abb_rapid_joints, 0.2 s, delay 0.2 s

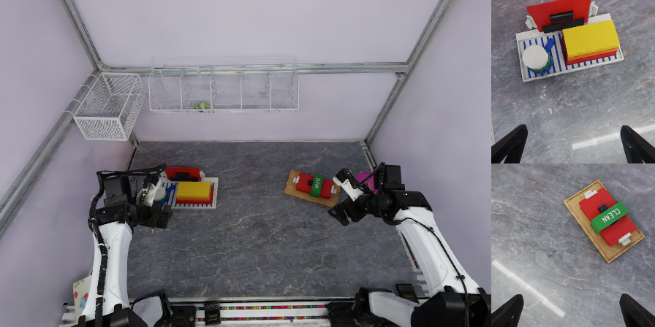R joints -4 68 60 -53 -21 -35, 287 -265 186, 47 33 -82, 57 -82 0, 94. L joints 17 64 56 -52 17 26, 276 334 187, 56 -13 -82, -25 -97 -1, 94. Camera -118 63 894, 64 -2 -77, -2 -100 1
T_ROB_R: MoveAbsJ [-4.0,68.4,59.5,-53.3,-21.0,-34.7], vmax, fine, tool0;
T_ROB_R: g_MoveTo 94.0;
T_ROB_L: MoveAbsJ [16.9,63.6,56.1,-51.8,16.9,26.4], vmax, fine, tool0;
T_ROB_L: g_MoveTo 94.3;

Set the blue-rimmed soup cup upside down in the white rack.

Stop;
